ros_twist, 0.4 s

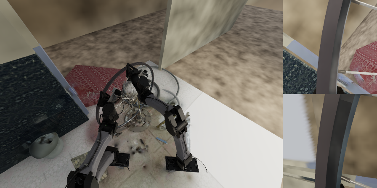R 492 161 806, 76 50 41, 19 42 -88, 19. L 308 303 731, 84 54 12, 41 -47 -78, 18. Camera -120 32 1276, 62 4 -78, 6 -100 0

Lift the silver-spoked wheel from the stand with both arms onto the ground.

right_twist: {linear: {x: 0.001, y: 0.002, z: 0.061}, angular: {x: 0.00, y: -0.01, z: -0.01}}
right_gripper: {position: 0.000}
left_twist: {linear: {x: 0.001, y: 0.001, z: 0.074}, angular: {x: 0.02, y: 0.02, z: -0.01}}
left_gripper: {position: 0.013}
